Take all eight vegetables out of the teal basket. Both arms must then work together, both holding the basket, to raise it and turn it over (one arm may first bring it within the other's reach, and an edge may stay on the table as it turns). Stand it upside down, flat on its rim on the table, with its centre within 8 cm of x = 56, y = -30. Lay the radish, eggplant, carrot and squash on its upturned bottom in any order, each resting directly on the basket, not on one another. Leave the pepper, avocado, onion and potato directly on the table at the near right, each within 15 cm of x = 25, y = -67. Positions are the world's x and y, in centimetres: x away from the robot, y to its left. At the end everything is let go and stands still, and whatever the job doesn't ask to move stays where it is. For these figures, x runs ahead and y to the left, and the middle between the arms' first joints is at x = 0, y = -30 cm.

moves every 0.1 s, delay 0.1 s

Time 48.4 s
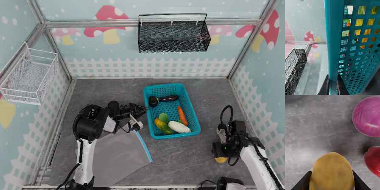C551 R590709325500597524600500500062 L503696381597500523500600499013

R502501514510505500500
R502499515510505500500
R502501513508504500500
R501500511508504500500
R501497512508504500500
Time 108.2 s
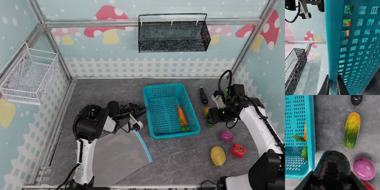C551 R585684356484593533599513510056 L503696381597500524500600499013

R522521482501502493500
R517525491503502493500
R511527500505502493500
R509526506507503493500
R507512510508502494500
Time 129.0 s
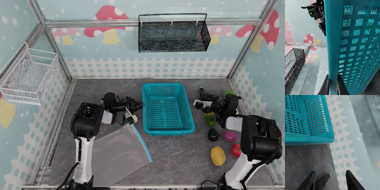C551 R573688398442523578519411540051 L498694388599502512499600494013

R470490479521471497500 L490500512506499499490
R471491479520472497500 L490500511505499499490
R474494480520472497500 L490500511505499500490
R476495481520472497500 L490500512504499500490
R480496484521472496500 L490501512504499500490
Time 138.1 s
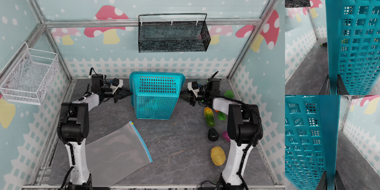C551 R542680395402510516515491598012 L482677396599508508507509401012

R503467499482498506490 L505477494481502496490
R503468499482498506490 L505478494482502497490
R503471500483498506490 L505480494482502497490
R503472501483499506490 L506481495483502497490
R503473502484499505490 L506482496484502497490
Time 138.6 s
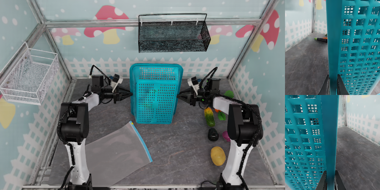C551 R542680393402511514517528594012 L482679395599509507510471405012

R503476503484500505490 L506484497485502497490
R503479505484500504490 L506486499485501498490
R503482507484501504490 L506488501485501498490
R504486511484501503490 L507491506484501499490
R505491515484502502490 L507496510484500500490
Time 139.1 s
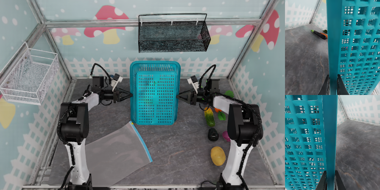C551 R542681392402512513517558580012 L482680393599510506511441420012

R506498520483503501490 L508503515483500501490
R507506523481504500490 L509511517482499503490
R508512527481505499490 L510517520481499504490
R509515530481506498490 L511519522481498505490
R510518534482507497490 L512522525482497507490
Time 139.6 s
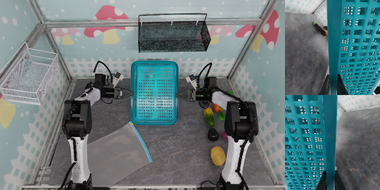C551 R543685397402514511518581556012 L482685399599512503512418444012

R512520536482508496490 L513524526482496508490
R513524538483509494490 L514528527482496510490
R514528538483510491490 L515532528482496512490
R514532537484510488490 L514536527483495515490
R513535535485510486490 L513540525484494518490
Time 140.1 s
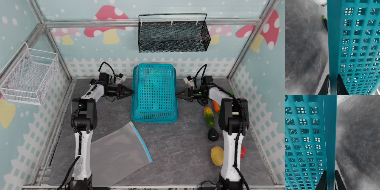C551 R544696407403521511523594526013 L484694409599516501516405473012

R511525527492508488490 L511532517491495517490
R511524524492508487490 L510534515491495520490
R511523523493509486490 L510533514491495521490
R511519524496508486490 L509529514495496520490
R510521521498507487490 L509530509496496518490
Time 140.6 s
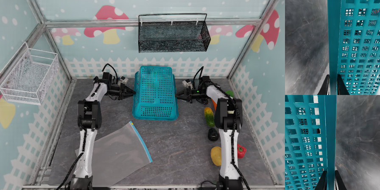C551 R546704410405530510530595504014 L484703413597526501526404496013

R509521519499507487490 L508529506498496517490
R509521519501506488490 L508529507500497516490
R508518519503506488490 L507528508502498515490
R507514519506504490490 L507525509505499514490
R507510519508504491514 L506522509507499513514
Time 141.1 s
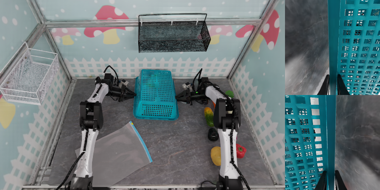C551 R546710410407536510535593491014 L485708412595531499531405509013

R507508519509503492505 L506519509509500513506
R507507519510502494512 L506517509510500511512
R507501516509501499505 L507506508512503503505
R507499516509500502510 L507502509514503499510
R507499516510500503507 L506499510515504498506
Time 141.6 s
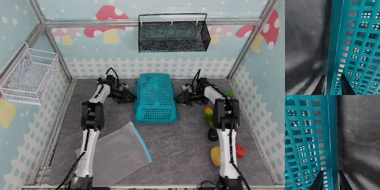C551 R547716411412546511545589490028 L484716412589546500545412516028

R506496515510500503505 L507496510515504497500
R506493515510500504500 L507493511515504497500
R506493515510500504500 L507493511515504498500
R506493515510500504500 L507493511515504498500
R506493515510500504500 L507493511515504498500
R506493515510500504500 L507493511515504498500
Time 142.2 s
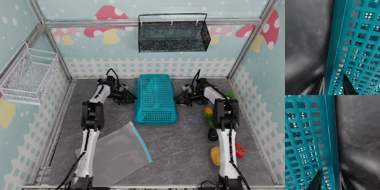C551 R547716411412546512546589491031 L484717412589545500544412516031

R505494513509500504500 L507493511515504498500
R503494510507499503500 L506493510513503497500
R502494506505499503500 L505493508510503497500
R501494503503499503500 L504493505507502497500
R499495499 L502494503504501498500
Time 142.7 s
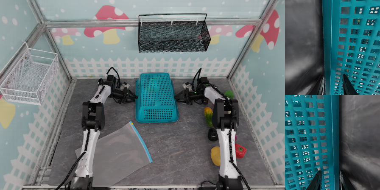C551 R548716415412544515544590498031 L486717414589545502545411504031

R498496498 L501494500
R498497497 L501495499
R499498498 L501495498
R499498498 L501495497
R499499498 L501495497
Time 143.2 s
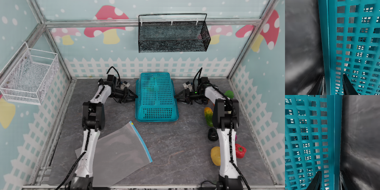C551 R548715415411542515543590498031 L486717415590544503544410502031

L501494498
L500494499
R499500498 L499494499
L499494499
L500495499
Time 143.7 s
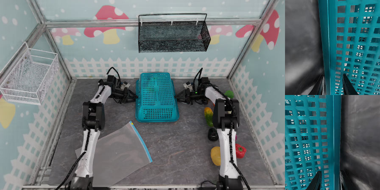C551 R549716415411542515542591498031 L486717414590543502543410502031

R499498500 L499495500
R499498500 L500495501
R500498500 L500496501
R499498500 L500497502
L500498502
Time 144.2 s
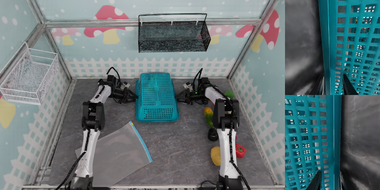C551 R549716415411542515542591498032 L486716414590543502543410503031

R500498500
hold
hold
hold
R500498501
R500498501
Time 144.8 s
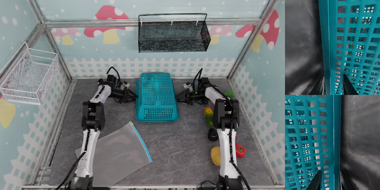C551 R549716415411542515542591497032 L486716414590543502543410503031

R503498501 L497500501
R506498501 L494500501
R510498501 L489500501
R515498503 L484500501
R520496503 L479498502
R524497503 L475500501
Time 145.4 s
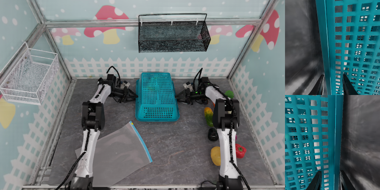C551 R549713414410542514542591499032 L486712414590543502543410501031

R521492501502502496500 L469498496
R516489498501503493500 L465499489495499500500
R510488496502505486500 L463499482492499499500
R511479499507507480500 L463488480494500499500
R516478503512509475500 L464477479496500499500
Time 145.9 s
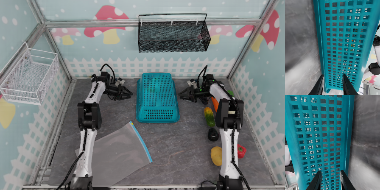C551 R554706413413546517546589500032 L476707413590544503544410501031

R522484508514510473500 L464468479
R532498509513511471507 L466466481
R540510510512512471507 L468468482
R544514509512513470508 L473478482497500498500
R546511509514512470505 L477489482494500498500
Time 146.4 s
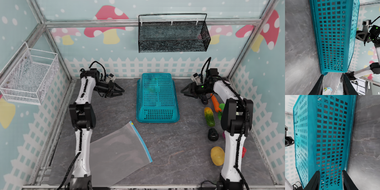C551 R558700412429563530568573507039 L465692409589544505545411496031

R548506511516512469507 L482498485492500497500
R550501513518511469506 L486498488493500498500
R552500514518512469508 L489499492495500498500
R553500514518512469505 L490502494495500498500
R554500514518513469507 L491505495494500498500
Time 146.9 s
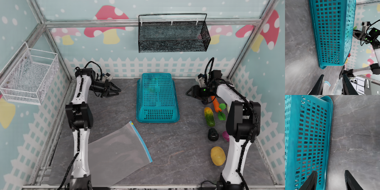C551 R569701410451575544586550510049 L462690406590544504544410497031

R554498514518513469505 L491507495494500498500
R545496515515511476500 L491506496494500498500
R544494515514511477505 L491506496494500498500
R543493514514510478505 L492505496494500498500
R542494511513511478500 L495504496494500498500
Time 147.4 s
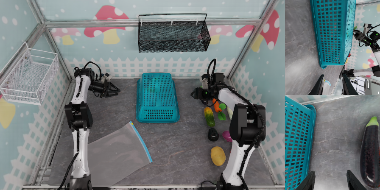C551 R578702411472578556596528510056 L460691406590544505544410497031

R537492511511509482500 L499503495494501498500
R535491512511509484505 L502502495494502498500
R533491512511509485505 L502503495494502498500
R533492509510509485500 L502503495494502499500
R533491509510509486500 L502503494494502499500
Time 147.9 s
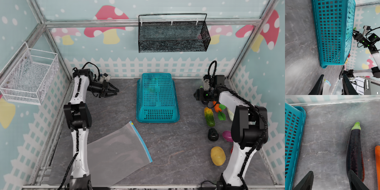C551 R583702411483577562599515509059 L459690406590543506543410498031

R533490509510509486500 L502503494494502499500
R533489509510510486500 L501503495494502499500
R529490509509509488500 L501503495494502499500
R526490509508508490500 L500502495495502499500
R523490509507508492500 L500502495495502499500
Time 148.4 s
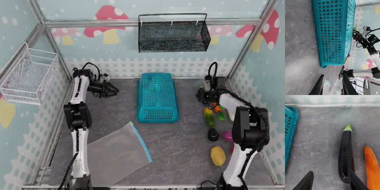C551 R586702411490575565599507507059 L459691406590543505543410498031

R522490508506507492500 L500502495495502499500
R522491507506507493500 L500502495495501499500
R521491507506507493500 L500502495495501499500
R519492506505507494500 L500502495495502499500
R514494505504505496500 L500502495495502499500
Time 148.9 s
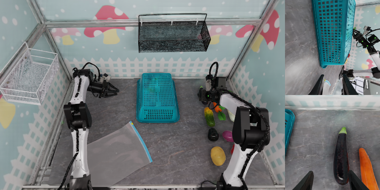C551 R590701412496573568600503504059 L459691406590543505543410498031

R508496503502503497500 L500502495495501500500
R504499501 L500501495495501500500
L500501495495501500500
L500501495495501500500
L500501495495501500500
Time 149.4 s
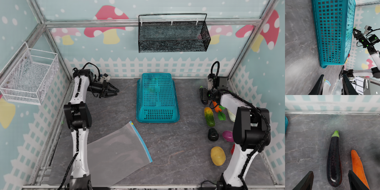C551 R592700413500572570600499501059 L459691406590543505543410498031

L500501495495501500500
R498501499 L500500495495501500500
L500500495495501500500
L500499495495501500500
L500499495495501500500
L500499495495501500500
L500499495495501500500
R501511499500502501500 L500499495496500500500
R504521499500504501500 L500499495496500500500
R505530503500505501500 L500499495496500500500
R506532508501505500500 L501499495496500500500
R506529510501505500500 L501499495496500500500
